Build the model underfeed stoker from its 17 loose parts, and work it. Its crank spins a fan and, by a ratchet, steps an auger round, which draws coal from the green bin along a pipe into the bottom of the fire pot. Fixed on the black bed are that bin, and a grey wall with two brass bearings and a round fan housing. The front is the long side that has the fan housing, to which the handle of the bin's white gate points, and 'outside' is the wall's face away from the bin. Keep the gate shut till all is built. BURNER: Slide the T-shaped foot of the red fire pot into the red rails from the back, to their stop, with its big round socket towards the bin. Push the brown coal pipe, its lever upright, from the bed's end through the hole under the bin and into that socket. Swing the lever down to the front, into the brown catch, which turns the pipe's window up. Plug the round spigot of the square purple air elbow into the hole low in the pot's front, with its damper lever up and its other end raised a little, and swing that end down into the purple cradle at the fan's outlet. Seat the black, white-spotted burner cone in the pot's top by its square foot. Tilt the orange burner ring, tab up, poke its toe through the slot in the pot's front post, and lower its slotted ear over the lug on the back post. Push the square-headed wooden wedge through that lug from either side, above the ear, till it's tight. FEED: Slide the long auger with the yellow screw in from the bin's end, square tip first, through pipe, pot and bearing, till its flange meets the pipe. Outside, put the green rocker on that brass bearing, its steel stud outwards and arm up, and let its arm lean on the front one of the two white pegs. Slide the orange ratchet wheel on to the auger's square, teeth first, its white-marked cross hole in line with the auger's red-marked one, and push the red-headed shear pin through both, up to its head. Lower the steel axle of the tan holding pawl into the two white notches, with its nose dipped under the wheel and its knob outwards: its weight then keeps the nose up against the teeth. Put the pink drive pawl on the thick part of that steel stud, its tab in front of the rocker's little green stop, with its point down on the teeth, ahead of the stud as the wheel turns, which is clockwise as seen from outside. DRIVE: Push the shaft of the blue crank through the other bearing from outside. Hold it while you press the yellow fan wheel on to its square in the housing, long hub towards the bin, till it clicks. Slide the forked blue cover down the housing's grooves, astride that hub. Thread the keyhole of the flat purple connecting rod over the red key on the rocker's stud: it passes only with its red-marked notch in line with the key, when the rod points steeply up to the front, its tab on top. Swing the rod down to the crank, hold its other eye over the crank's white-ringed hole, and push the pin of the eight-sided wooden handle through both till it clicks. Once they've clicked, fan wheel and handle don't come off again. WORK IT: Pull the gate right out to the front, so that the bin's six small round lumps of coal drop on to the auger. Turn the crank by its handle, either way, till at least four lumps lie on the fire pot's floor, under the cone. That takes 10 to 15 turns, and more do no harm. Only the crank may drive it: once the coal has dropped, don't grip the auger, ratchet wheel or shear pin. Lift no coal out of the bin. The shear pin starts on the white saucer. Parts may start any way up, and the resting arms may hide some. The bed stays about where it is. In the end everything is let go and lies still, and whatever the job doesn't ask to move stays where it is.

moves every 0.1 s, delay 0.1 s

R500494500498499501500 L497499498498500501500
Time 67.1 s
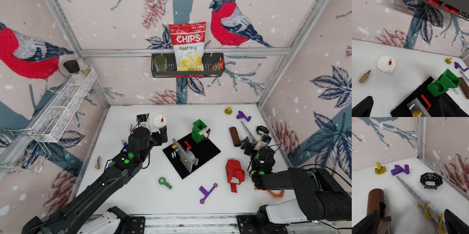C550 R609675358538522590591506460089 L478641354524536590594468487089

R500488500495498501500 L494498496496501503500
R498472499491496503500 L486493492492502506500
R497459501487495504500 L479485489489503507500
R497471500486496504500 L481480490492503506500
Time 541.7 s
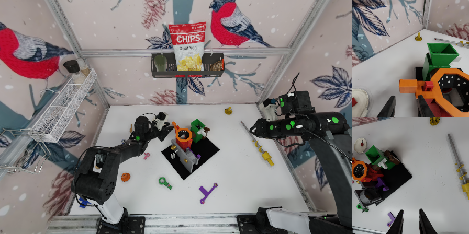C550 R579627339484585550598520498022 L491663372575530559562498422029

L471491485497495501500
L467497491493490502500
L464498501491486502500
L462497509490482503500
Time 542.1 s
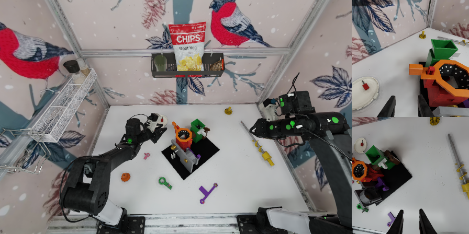C550 R579627339484585550598520498022 L483662370571533562567497426029

L459501511488479504506
L458501512487478504506
L456502512486477504506
L454505511485477504500
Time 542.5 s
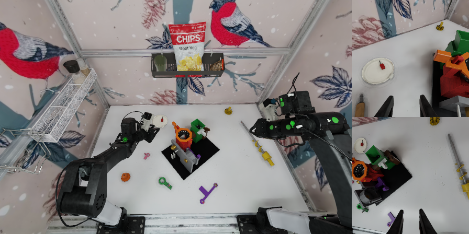C550 R579627339484585550598520498022 L472667373557545569580490440035

L454509510485477505500
L454514509484477506500
L467512506487483504500
L466517506486483505505
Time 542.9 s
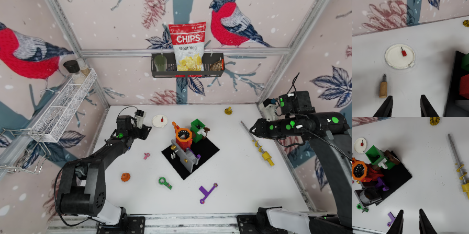C550 R579627339484585550598520498022 L459670376540557572591488460036

L463518506485482505505
L469512506488485504500
L464511506488484505500
L461511505487482506500
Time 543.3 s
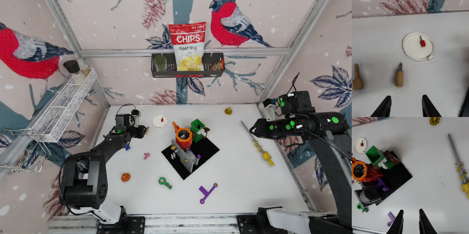C550 R579627339484585550598520498022 L450676378527568568596487475040

L454513507485480507505
L451515507484478508505
L464511502487484506500
L465512500487484507500
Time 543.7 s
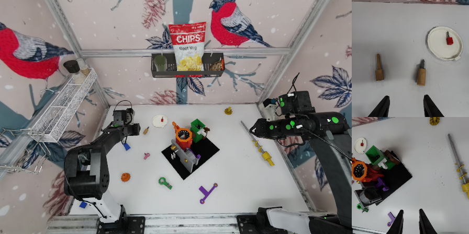C550 R579627339484585550598520498022 L437681382510579561600492495045

L465511500487485507500
L468508502489487506500
L471511502491488506500
L477512501492490505500
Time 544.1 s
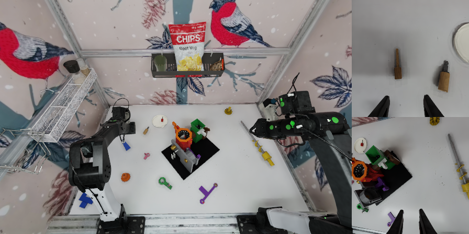C550 R579627339484585550598520498022 L430685383500584554600496506045

L481511503493492504500
L485507506497493503500
L488502508500495503500
L491498508501496502500
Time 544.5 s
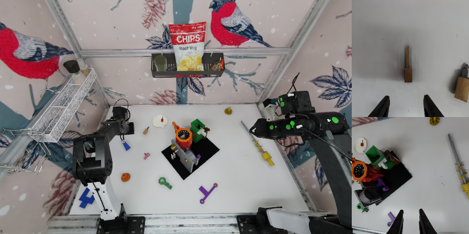C550 R579627339484585550598520498022 L426690384495587548599500511045

L492495508502497502500
L493493508502497502500
L495494505502498501500
L498495504502499500500
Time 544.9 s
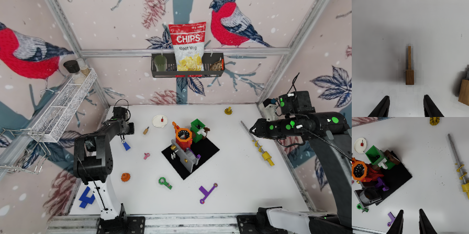C550 R579627339484585550598520498022 L426691385494588548599500512045

L501497502501499499500
L503499501501500498500
L505500500
L504500499
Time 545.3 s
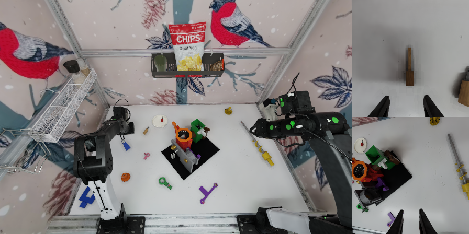C550 R579627339484585550598520498022 L426690385494587549599500512045

L503501499
L503500498
L503499499
L503499499
L503499499
L503499499
L503499499
L503499499
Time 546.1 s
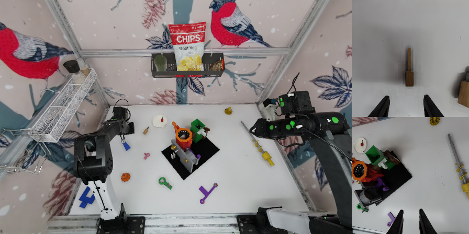C550 R579627339484585550598520498022 L426691385494587549599500512045

L502499499
hold
hold
hold
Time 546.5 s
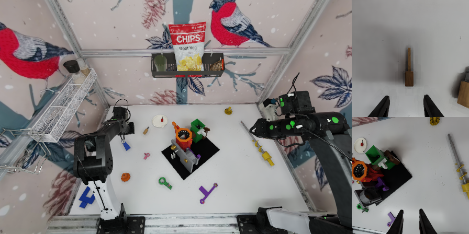C550 R579627339484585550598520498022 L426691385495587549599499513045

hold
L500502500
L500505502
L500511505
L501514508
L501518508
L501515507
L501511508
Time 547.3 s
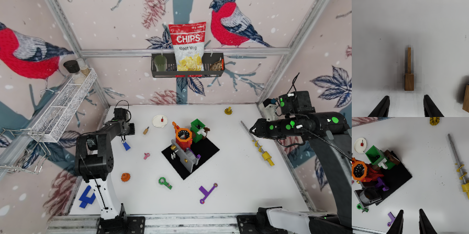C550 R579627339484585550598520498022 L426694386495587548599499513045

L501509508
L501509509
L501509509
L501507509
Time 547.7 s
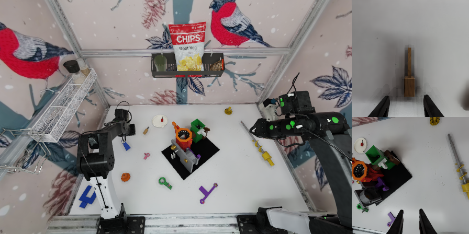C550 R579627339484585550598520498022 L426697387495588548599499513045

L501505509
L501502509
L501500509
L501499508
